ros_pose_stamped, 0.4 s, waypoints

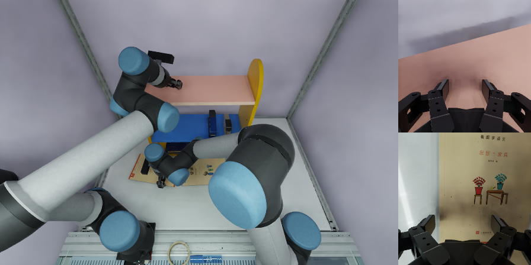R 290 215 29, 11 0 -99, 98 -13 11, 84. L 518 153 438, 64 -23 -74, -34 -94 0, 50. Camera -133 32 898, 64 1 -77, 0 -100 -1
right_pose: {position: {x: 0.2899, y: 0.2151, z: 0.0294}, orientation: {x: 0.751, y: 0.658, z: 0.044, w: 0.036}}
right_gripper: {position: 0.0840}
left_pose: {position: {x: 0.5184, y: 0.1526, z: 0.4378}, orientation: {x: 0.918, y: -0.160, z: 0.358, w: 0.062}}
left_gripper: {position: 0.0500}

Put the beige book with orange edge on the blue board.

right_pose: {position: {x: 0.2975, y: 0.2121, z: 0.0132}, orientation: {x: 0.751, y: 0.658, z: 0.042, w: 0.036}}
right_gripper: {position: 0.0842}
left_pose: {position: {x: 0.5195, y: 0.1525, z: 0.4309}, orientation: {x: 0.920, y: -0.161, z: 0.353, w: 0.060}}
left_gripper: {position: 0.0504}
